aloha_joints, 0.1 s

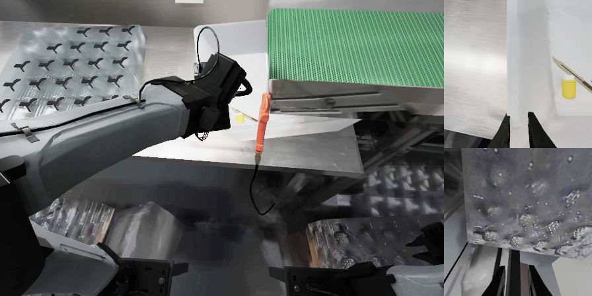R joints -71 131 65 -37 1 -3, 93 -509 -115, -8 21 -97, -93 -37 0, 27. L joints -33 97 66 -33 -22 -37, 367 66 101, 55 9 -83, 16 -99 0, 20. Camera 49 2 559, 45 4 -89, 5 -100 -2
[-0.580, 1.698, 1.159, -0.571, -0.390, -0.647, 0.22, -1.242, 2.282, 1.137, -0.653, 0.012, -0.050, 0.29]

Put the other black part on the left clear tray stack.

[-0.574, 1.698, 1.159, -0.573, -0.395, -0.637, 0.15, -1.242, 2.282, 1.137, -0.653, 0.012, -0.050, 0.29]
